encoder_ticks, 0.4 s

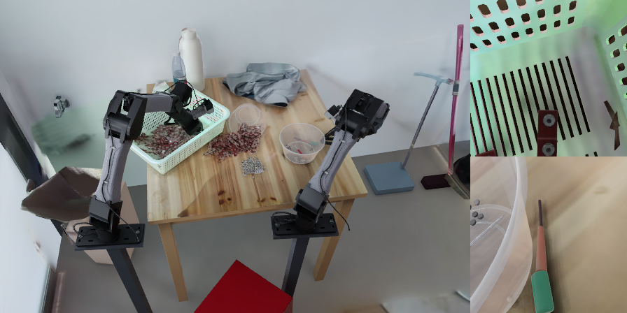R joints -41 135 99 -76 -48 -100, 363 -457 40, 31 74 -60, 79 -55 -26, 31. L joints -27 129 95 -29 19 31, 449 25 30, 24 -48 -85, -89 -46 1, 20. Camera -654 -44 1064, 68 -4 -73, -6 -100 0
1581,3587,3173,1183,1497,910,31,1745,3515,3133,1724,2266,2396,20

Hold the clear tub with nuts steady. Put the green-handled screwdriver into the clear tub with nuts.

1581,3587,3173,1183,1497,910,31,1754,3460,3213,1606,2302,2467,19
